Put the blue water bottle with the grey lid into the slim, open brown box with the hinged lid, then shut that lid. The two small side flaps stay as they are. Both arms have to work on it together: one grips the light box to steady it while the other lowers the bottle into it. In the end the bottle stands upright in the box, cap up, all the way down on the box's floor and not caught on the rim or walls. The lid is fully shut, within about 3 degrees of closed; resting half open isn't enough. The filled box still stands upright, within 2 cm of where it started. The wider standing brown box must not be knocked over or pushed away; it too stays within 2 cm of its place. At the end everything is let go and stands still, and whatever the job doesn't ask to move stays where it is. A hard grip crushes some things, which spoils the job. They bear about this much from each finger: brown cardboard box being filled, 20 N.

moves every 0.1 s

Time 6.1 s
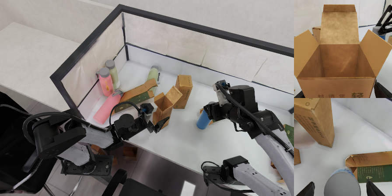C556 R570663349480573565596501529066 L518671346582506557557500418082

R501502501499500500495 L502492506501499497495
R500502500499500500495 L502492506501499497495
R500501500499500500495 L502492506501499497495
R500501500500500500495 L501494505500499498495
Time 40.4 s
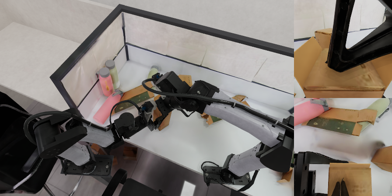C556 R514657349467583546581500559000 L519670348581503558558499419062

R502505499
R502505499
R502505499
R502505499
R502505499
R502494498498501500505 L500500500500500500517
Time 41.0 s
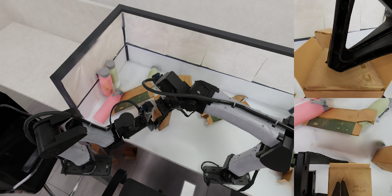C556 R514657348467583546581500558000 L519670348582503558558499418065

R502483498498501500505 L500500500500500500517
R503474496499501501511 L489497495500499500511
R501469495500500503511 L479494491
R499463496503500506506 L473493488
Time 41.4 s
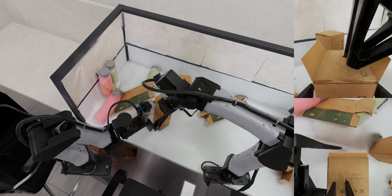C556 R517656346473587541581497558010 L516667346582502557557499418079

R496466499504500507500 L478499491
R498469497504501507515 L481505493
R500470496503501507515 L482509493499498503500
R500469496504501507507 L481507493499498503500
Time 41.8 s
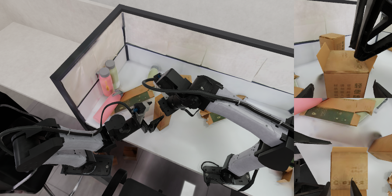C556 R518654344474588540581497559024 L511664344582501557557499418079

R500467498505501508500 L483507494499498502500
R500467498505501508500 L484507495
R501467498505501508500 L485510496499498503500
R502466498505501508500 L486510496499498503500
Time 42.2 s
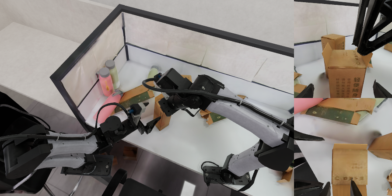C556 R518653343474588540581497559024 L508663342582500557557498418079

R502466497505501508500 L486509496499498503500
R501466498506501509500 L488511497499498503500
R500468499506501509500 L490511498499498503500
R501469500506501509500 L493513499499498503500
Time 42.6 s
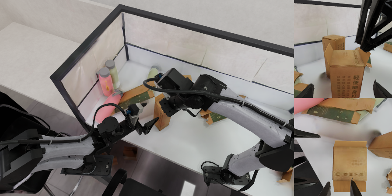C556 R519651342473588540581498559024 L507662341582500557557498418079

R500471501506501508500 L493513500499498503500
R500471501506501508500 L494513500499498503500
R500472501505501508500 L494513500499498503500
R501476501505501507500 L495509501499498502500
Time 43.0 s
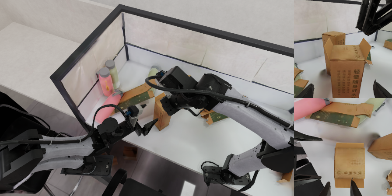C556 R519647342470585542581500559024 L506665340582502557557499418079

R501485501503501504500 L497504501
R500495502 L498501501
R499500502 L498501501
R499502501 L499502501
